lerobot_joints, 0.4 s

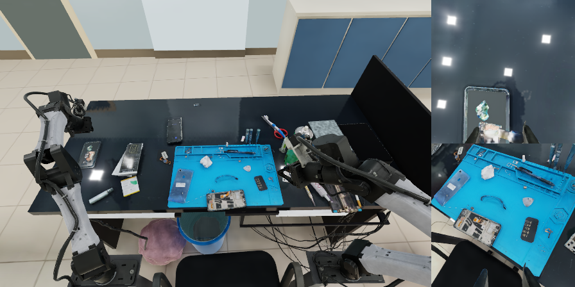R joints 38 62 62 -44 -5 13, 237 -191 238, 51 52 -69, 53 -82 -23, 27. L joints 23 141 140 -59 6 16, 552 613 122, 49 10 -87, 10 -99 -6, 33. Camera -126 17 821, 64 1 -77, -1 -100 -2
{"right_j1.pos": 38.2, "right_j2.pos": 62.0, "right_j3.pos": 61.6, "right_j4.pos": -43.8, "right_j5.pos": -5.4, "right_j6.pos": 13.1, "right_grip.pos": 30, "left_j1.pos": 23.0, "left_j2.pos": 141.5, "left_j3.pos": 139.9, "left_j4.pos": -59.3, "left_j5.pos": 6.3, "left_j6.pos": 16.3, "left_grip.pos": 36}

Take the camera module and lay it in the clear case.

{"right_j1.pos": 36.4, "right_j2.pos": 62.4, "right_j3.pos": 76.8, "right_j4.pos": -67.2, "right_j5.pos": 9.1, "right_j6.pos": 21.8, "right_grip.pos": 31, "left_j1.pos": 25.5, "left_j2.pos": 151.8, "left_j3.pos": 146.9, "left_j4.pos": -58.9, "left_j5.pos": 5.5, "left_j6.pos": 20.3, "left_grip.pos": 33}
